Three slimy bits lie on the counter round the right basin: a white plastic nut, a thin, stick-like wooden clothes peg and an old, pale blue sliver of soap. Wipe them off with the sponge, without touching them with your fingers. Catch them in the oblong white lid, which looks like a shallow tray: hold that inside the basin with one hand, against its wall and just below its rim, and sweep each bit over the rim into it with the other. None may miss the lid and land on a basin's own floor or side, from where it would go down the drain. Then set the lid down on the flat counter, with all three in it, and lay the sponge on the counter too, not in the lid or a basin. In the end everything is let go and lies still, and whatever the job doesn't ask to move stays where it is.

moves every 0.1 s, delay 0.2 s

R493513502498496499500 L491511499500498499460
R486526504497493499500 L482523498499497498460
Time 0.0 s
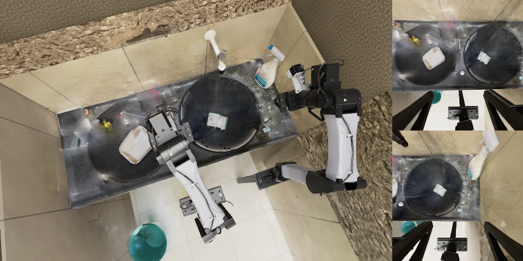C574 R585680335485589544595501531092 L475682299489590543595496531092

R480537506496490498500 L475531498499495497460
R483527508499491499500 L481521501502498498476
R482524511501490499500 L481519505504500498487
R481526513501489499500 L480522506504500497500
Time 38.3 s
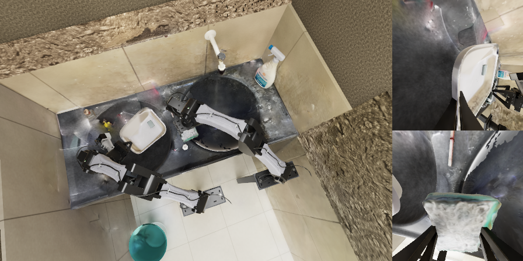C574 R483745323485599501586512549067 L416742301532567567552429547003

R481526504504500499490 L478519470496493494498
R482527503504499498490 L480519470496493494498
R486527502504499498490 L481520470496493494498
R488526503504499498490 L486520471496494493498
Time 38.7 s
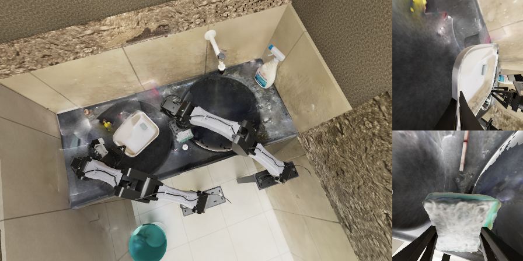C574 R478747322484599502586513550067 L409742297528567569551429549003

R491525504504500497490 L489520473496495493498
R490524505504500498490 L490520474496495494498
R493523505504500498490 L493519476496496494498
R496525503503500497490 L495519477496496493498
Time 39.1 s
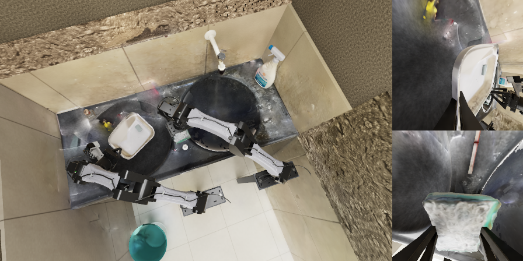C574 R475748322483598502585514551067 L406743295525567569549429551003

R496527503503500497490 L496518478497497494498
R495529503503500497490 L497518479497497493498
R495528504503500497490 L497518478497497493498
R495525504503500497490 L497519478497497493498
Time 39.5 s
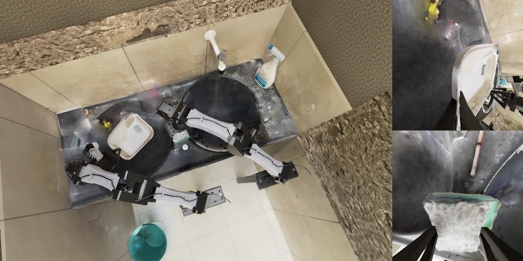C574 R474750322483599502585513551067 L405743295525567569549429551003

R495522505504500498490 L499517481497497494498
R497520504504500498490 L502511488498499497498
R498521504503500498490 L503503497
R498521504503500498490 L503500501
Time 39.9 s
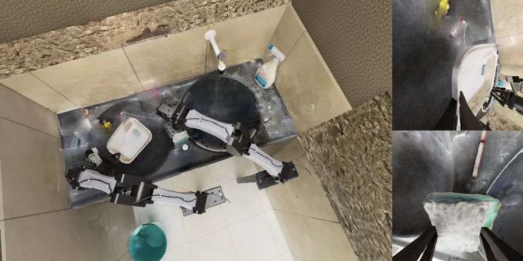C574 R474751322483599502585513551067 L404748289526568569542428555003

R499520503503500497490 L503500502
R499518503502500498490 L502500501
R498512502
R497503502
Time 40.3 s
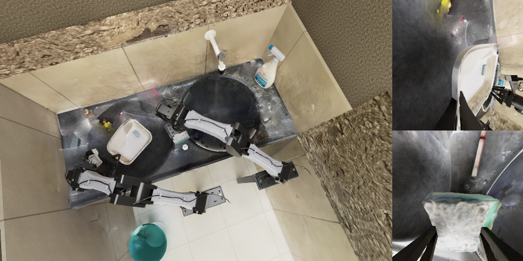C574 R474755322487599504585510551067 L404748289526568569543428555003

R497502502
R497501502
R497501502
R497501502
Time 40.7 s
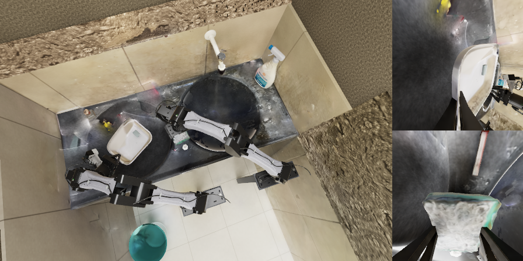C574 R474756322487599504585509551067 L404748288526568569543428555003

R497501502
R498501502
R498501502
R498501502
R498500502
R498500502
R498500502
R498500501
R498500502
R498500502
R498500501
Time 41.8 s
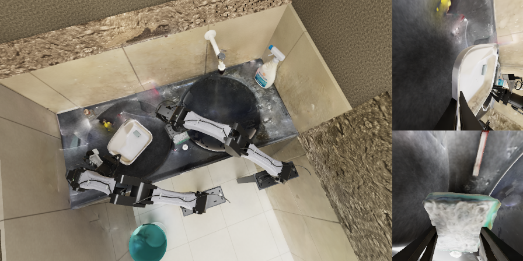C574 R474756322487599504585509551066 L404748289526568569543428555003

R498500501501500501527 L503496502500501499498
R498500501501500501527 L507492503500502498498
R500499500500500500518 L509489504500503498498
R506497498499500497500 L509487504501503499498
R511485495498500496500 L507485504501503500498
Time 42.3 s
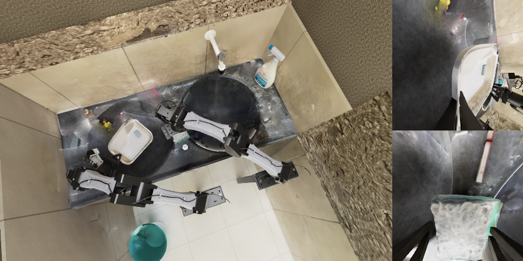C574 R471757324483598506585512551091 L406748289528568568542427554003

R512471494498500496500 L506483503501503500498
R509459501499502505500 L504480504502503502498
R507452507499503512500 L502478505502503503498
R516454509498505515500 L511476513502506504498
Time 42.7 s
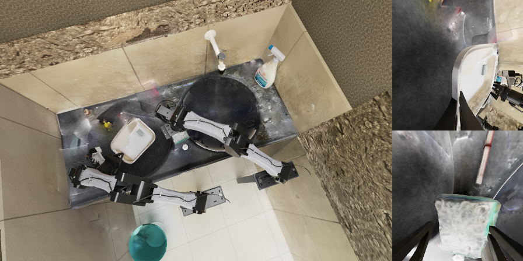C574 R471754324482598507585512551091 L408747290532567567542427553003

R514445518500507522500 L521474520503509505498
R505447517501506521500 L520475519503509505498
R505454514500505520500 L526480521502509504498
R506464509499504518500 L527486521502509504498
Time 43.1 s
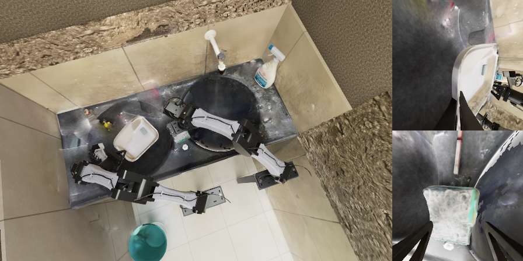C574 R482750327478597506588516546091 L414744295536567565547427549003

R517472503497503515500 L530490521502509504498
R522468505497504516500 L529490525503510506498
R525464509497505518500 L528489526504511507498
R527462509497506518500 L528488526504511506498
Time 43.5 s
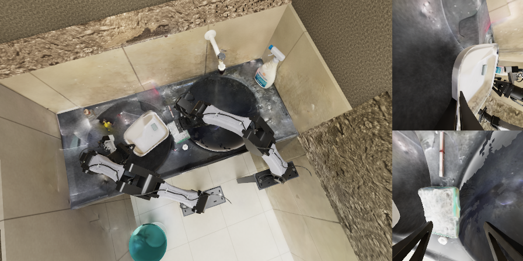C574 R489750329472596506588524541091 L425743302544567561551426545003

R513464506499503516500 L516489517503507506498
R514466505499503516500 L518490517503506505498
R519470504499502516500 L521490518503507505498
R530471504498503516500 L528490522503508504498
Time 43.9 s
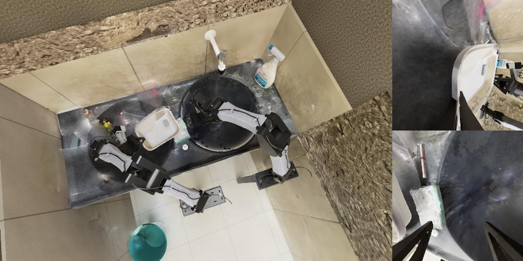C574 R499747333464593507589532533091 L435743309549567556556427538003

R520469507499502514500 L519490519503506504498
R517468508501501515500 L520491520502505504498
R518470505502500516500 L522492520502505503498
R529473502501501516500 L528492522502505503498
